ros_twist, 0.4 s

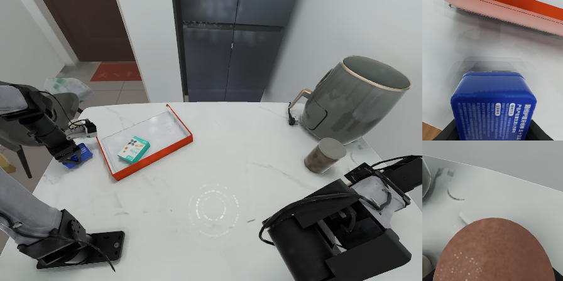R 87 -545 86, 26 -71 -65, -94 -34 0, 77. L 294 438 27, -4 -1 -100, -72 -69 4, 57. Camera -65 -4 568, 59 -9 -80, -9 -99 4

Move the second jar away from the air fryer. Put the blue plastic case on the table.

right_twist: {linear: {x: -0.001, y: -0.001, z: -0.001}, angular: {x: -0.03, y: -0.01, z: 0.00}}
right_gripper: {position: 0.075}
left_twist: {linear: {x: -0.001, y: -0.001, z: -0.002}, angular: {x: -0.01, y: 0.01, z: 0.00}}
left_gripper: {position: 0.054}
